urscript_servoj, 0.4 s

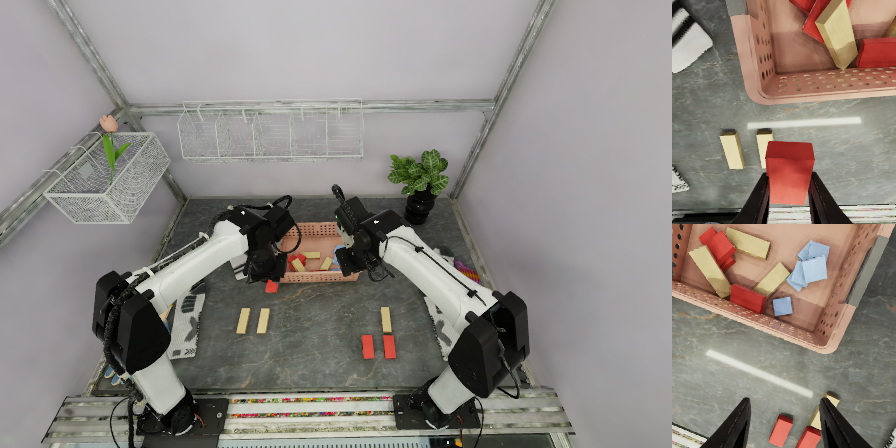R joints 32 95 88 -65 -1 12, 311 -109 173, 24 18 -95, 36 -93 -8, 51. L joints -34 106 94 -77 -1 -29, 297 111 135, 3 1 -100, -7 -100 -1, 29. Camera -50 -63 790, 64 -1 -77, -2 -100 0
servoj([0.5594, 1.6594, 1.5272, -1.1304, -0.0158, 0.2016]) # right
rq_move(116) # right
servoj([-0.5901, 1.8486, 1.6476, -1.3352, -0.0212, -0.5133]) # left
rq_move(178) # left

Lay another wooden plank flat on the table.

servoj([0.5865, 1.8665, 1.7769, -1.1928, -0.1002, 0.1516]) # right
rq_move(119) # right
servoj([-0.5616, 1.6852, 1.4145, -1.2879, 0.0085, -0.4985]) # left
rq_move(255) # left
